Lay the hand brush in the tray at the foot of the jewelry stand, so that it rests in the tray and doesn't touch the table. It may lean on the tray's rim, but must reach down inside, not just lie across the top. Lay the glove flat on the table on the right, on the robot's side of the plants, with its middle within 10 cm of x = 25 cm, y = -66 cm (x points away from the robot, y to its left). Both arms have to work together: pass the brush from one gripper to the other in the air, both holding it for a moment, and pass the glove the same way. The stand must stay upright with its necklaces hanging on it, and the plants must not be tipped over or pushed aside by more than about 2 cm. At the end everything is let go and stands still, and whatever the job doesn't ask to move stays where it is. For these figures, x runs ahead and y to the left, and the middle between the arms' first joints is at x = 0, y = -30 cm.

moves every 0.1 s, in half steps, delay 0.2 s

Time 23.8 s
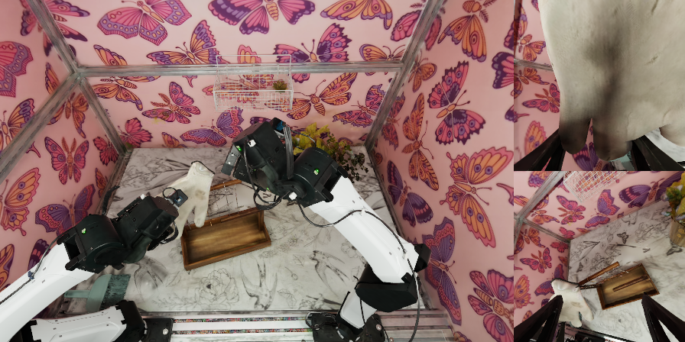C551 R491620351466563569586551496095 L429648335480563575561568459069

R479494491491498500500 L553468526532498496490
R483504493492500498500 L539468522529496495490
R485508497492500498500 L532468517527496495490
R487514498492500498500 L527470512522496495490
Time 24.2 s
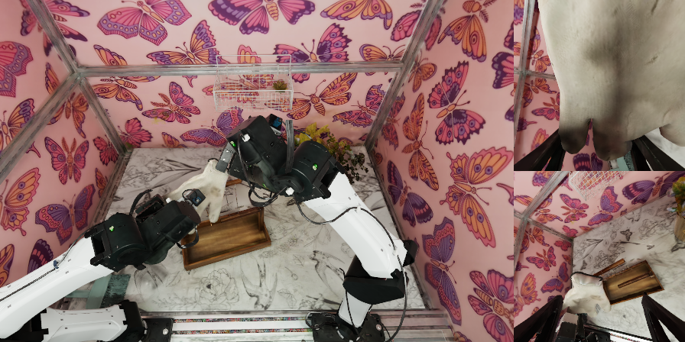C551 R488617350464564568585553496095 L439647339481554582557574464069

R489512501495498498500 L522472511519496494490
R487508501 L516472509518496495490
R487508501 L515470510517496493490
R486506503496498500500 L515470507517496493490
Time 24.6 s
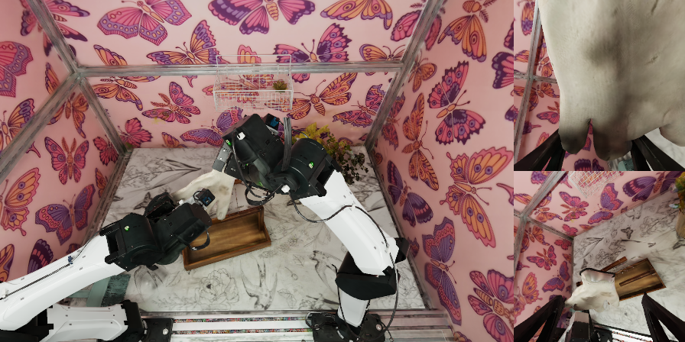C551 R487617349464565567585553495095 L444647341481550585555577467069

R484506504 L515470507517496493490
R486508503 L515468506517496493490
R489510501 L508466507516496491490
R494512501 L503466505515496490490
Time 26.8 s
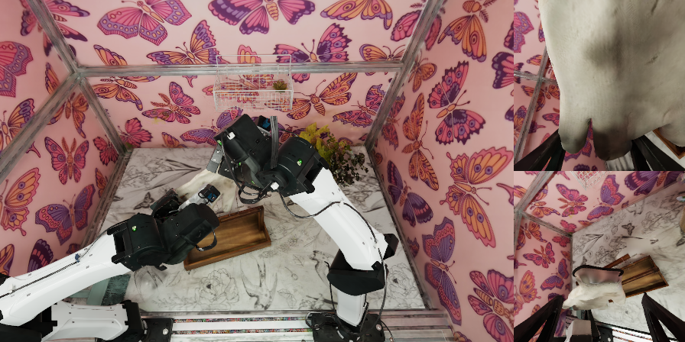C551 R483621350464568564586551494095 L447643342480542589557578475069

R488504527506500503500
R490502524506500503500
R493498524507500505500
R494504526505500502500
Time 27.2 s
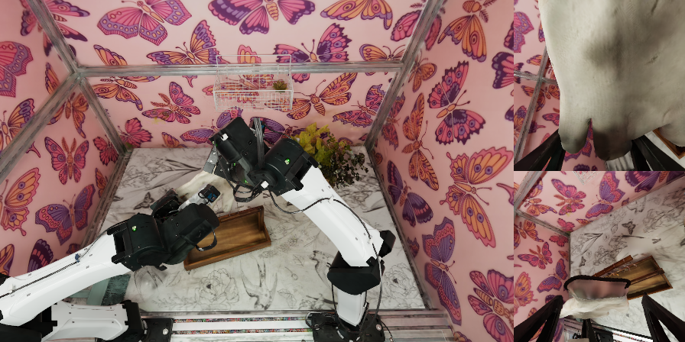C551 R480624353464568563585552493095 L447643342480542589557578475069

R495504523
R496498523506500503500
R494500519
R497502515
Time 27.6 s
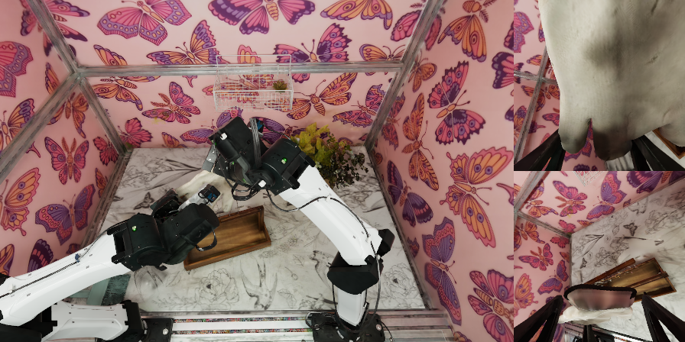C551 R479625355463567564585552494095 L447643342480542589557578475069

R500498512503500501460
R501498511503500501460
R501498511503500501460
R498496508504498503460 L502504499
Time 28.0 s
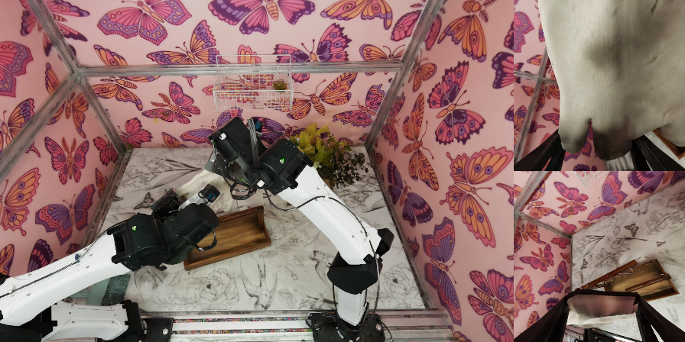C551 R479626356463567565585552494072 L447643342480542589557578476069

R498496508504498503460 L502504499
R498496508504498503460 L502504499
R499494507 L504502498
R501494506 L504502498
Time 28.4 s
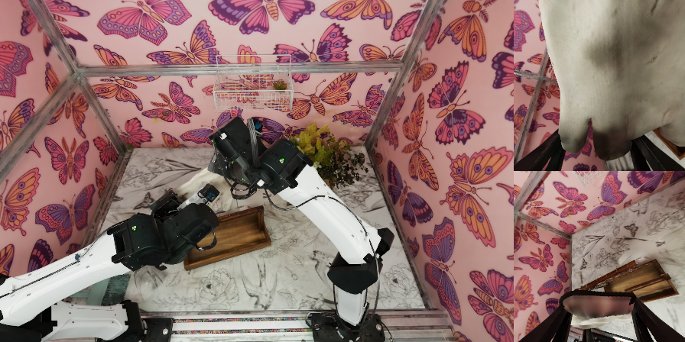C551 R478626357463567564585552494067 L447643342480542589557578476069

R502492504 L504502498
R502494504 L504502498
R502492504 L505502497
R502494504 L504502498
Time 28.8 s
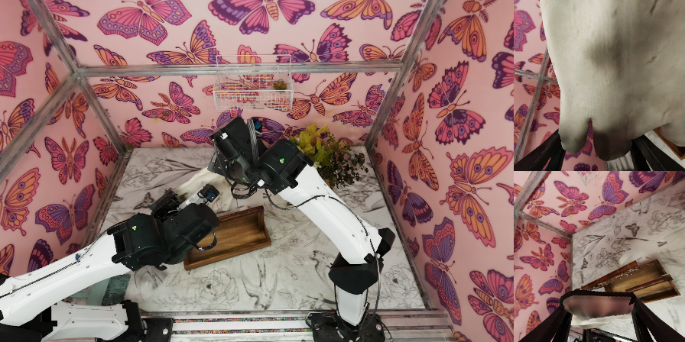C551 R478626357462567564585553495067 L446643342479541589557579477069

R502494504 L504502498
R502494504 L504502498
R502494504 L504502498
R502494504 L504502498
R502494504 L504502498
R503494501
R501494502
R501494502 L502502499497502499517
R501494502 L502502499497502499517
R501494502 L502502499497502499516
L491496505
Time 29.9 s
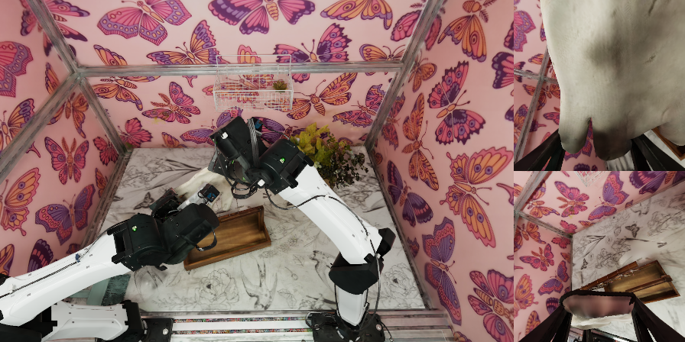C551 R478626358462566565585552496067 L447643342481542589557578475077

R500502496494504506490 L489494504504494500500
R500502496494504506490 L489492504504494500500
R500502496494504506490 L490494503504494500500
R500500496495504503490 L496482477504494500500
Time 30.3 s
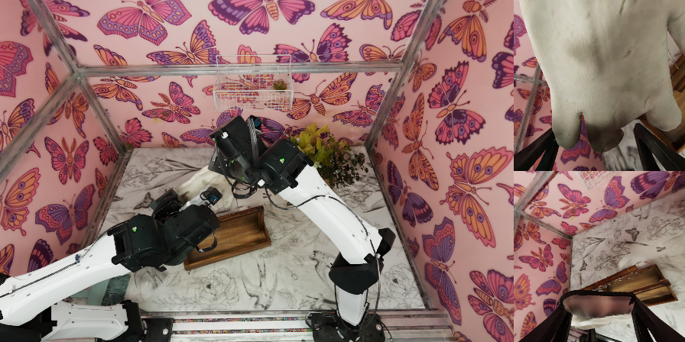C551 R478625358463565566586551498067 L449644342483544588556578472085

R500500496 L504470450
L504474452
R508510511496498497490 L471508459500484500500
R521514522497494490490 L431538469501472497500
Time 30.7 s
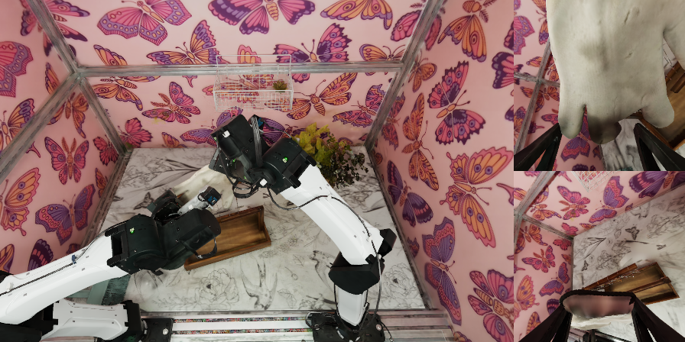C551 R479624358462565566584554495067 L450640338485543589559576473085

R526516522496490489490 L426538477504470495500
R525528509494480481490 L418540483507466492469
R523540492493470474490 L416538492510464485469
R521546484492468473490 L423534497511466487483
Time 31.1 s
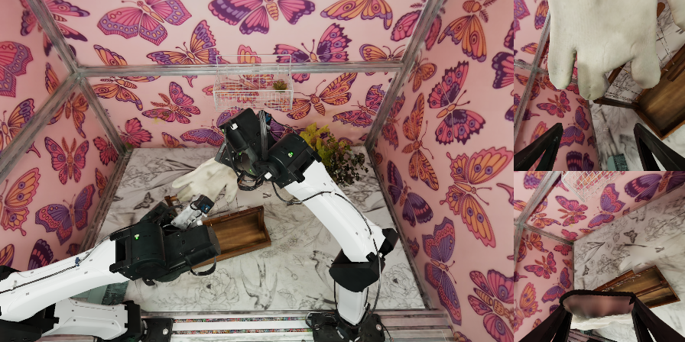C551 R483623362464565567583555492067 L445645333478546586564573477078

R532558476490462469490 L419534499510464485500
R542556468491454466490 L419536501511462483500
R536540466493460474490 L435530502509468488500
R540542464492454473490 L434532500508466486500
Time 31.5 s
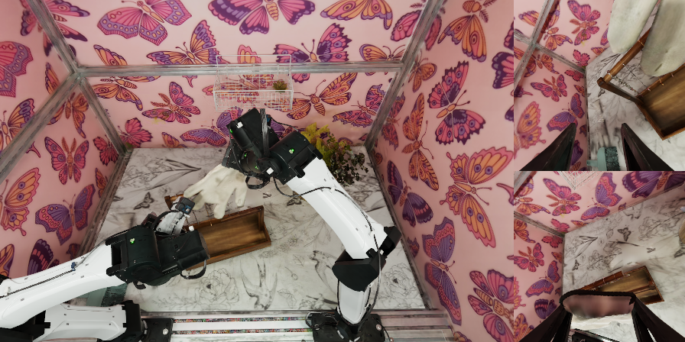C551 R487631363465571561589546498067 L433651331469547583574567490055

R544556460490450469490 L434536500507464483500
R537552464490456474490 L445532500505470488500
R541558462489454472490 L445534496505470484500
R541560459490450469490 L445540496504468482500
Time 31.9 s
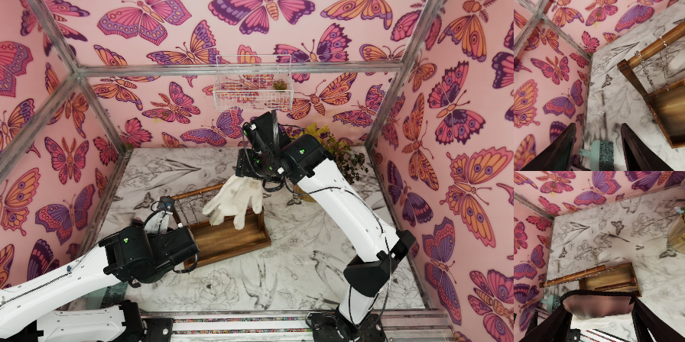C551 R494637362465578553593535510067 L422656332458547577579560507055

R537552459490456474490 L450538496501472486500
R541556459489454472490 L448538492503470485500
R547564456487452468490 L447542490504468482500
R542556456487458473490 L454538491502472487500
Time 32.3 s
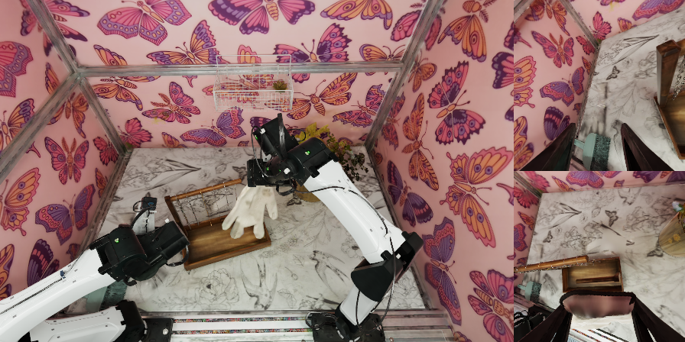C551 R499645360467583545594525522067 L414660331451550571583552521055

R547562453485454472490 L452542487501470486500
R550566450484450470490 L451546486502468483500
R544556451484458475490 L456542486499472487500
R546560447483454473490 L456542483501470486500
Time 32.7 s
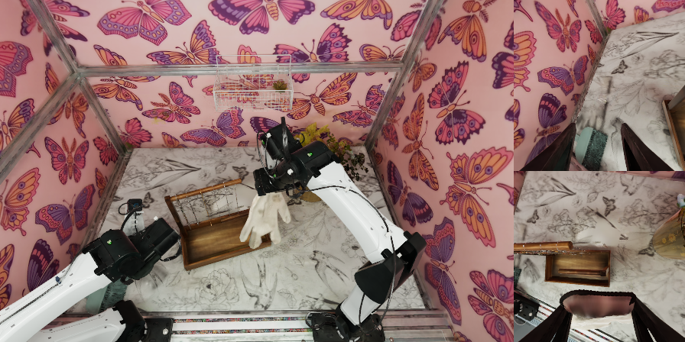C551 R505653359471588538592515535067 L406666330444553564582544535055

R550564445482450471490 L454546482505468484500
R546556447484458475490 L459544484502472487500
R548560446481456474490 L459546479503470485500
R552562444480452472490 L459546479505468484500
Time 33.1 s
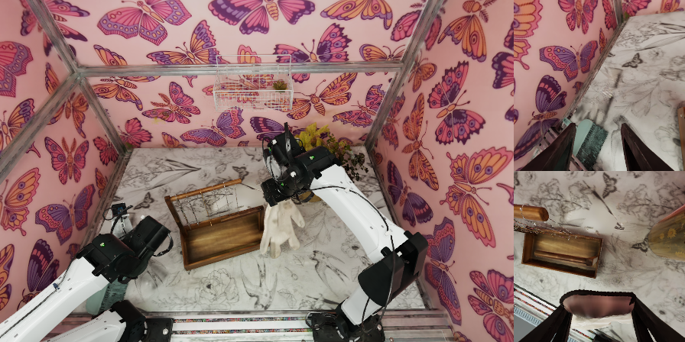C551 R512662356477593530587506549067 L398672327439557555578536550055

R546554447482458476490 L464542481502472487500
R553558446481456474490 L465546478501470486500
R556562444480452472490 L465548478503468485500
R551552447482458476490 L467544477502472487500
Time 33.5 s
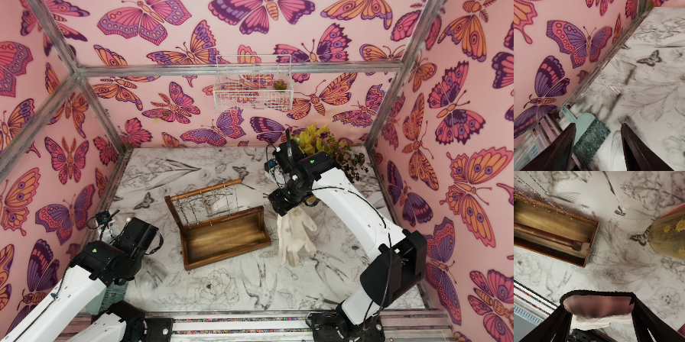C551 R518670353484596522579499561067 L392677324435561546572528563055

R553556451481456474490 L469544476501472486500
R557558450480452472490 L466544475504468482500
R551550452480458477490 L471540477501472486500
R555556451479456475490 L473544476501472486500
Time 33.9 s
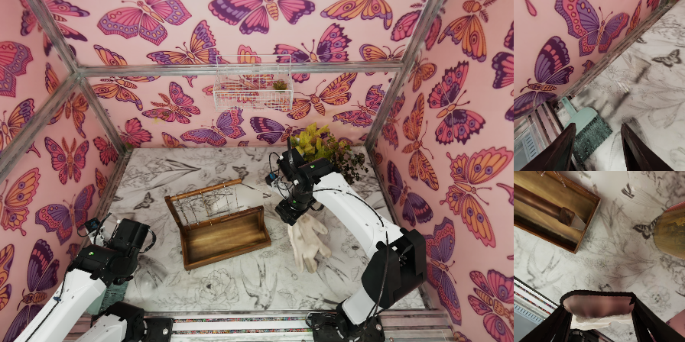C551 R524678350492599515568495573067 L386683320433565537562521575055

R556558453479454475490 L472548474502470483500
R551554452480460477490 L473542476501472486500
R555556451479458475490 L474544473503470485500
R557558455478454473490 L474546473505470484500
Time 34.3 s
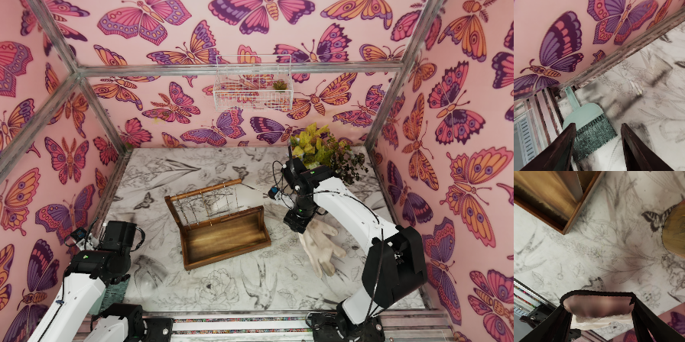C551 R532687347501600509556492583067 L381688316433569526549515586055

R553550455479460478490 L475542475503472485500
R556554456477458474490 L475544471503472485500
R557562455476454472490 L473546471505470484500
R552556453475458475490 L478544473503476485500
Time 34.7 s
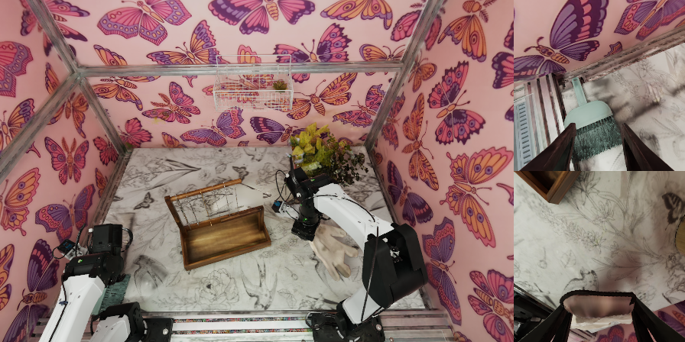C551 R538695345511599506542490590067 L376693312435574517535509593055

R555562451474458473490 L477546471503476485500
R555564454473456471490 L477548471504476482500
R547558453472462474490 L481544474501478486500
R545556453471464477490 L487540480499484487500
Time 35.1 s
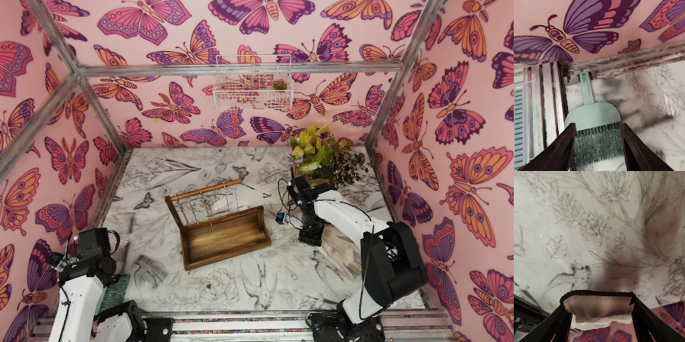C551 R544703344520598506527488596067 L371699307438578509518503598055

R540548456473466480490 L491536487500488488500
R539548454473468480490 L486534483500486488500
R531538453473474483490 L491530484500490491500
R526534456474480487490 L498522492499496494500
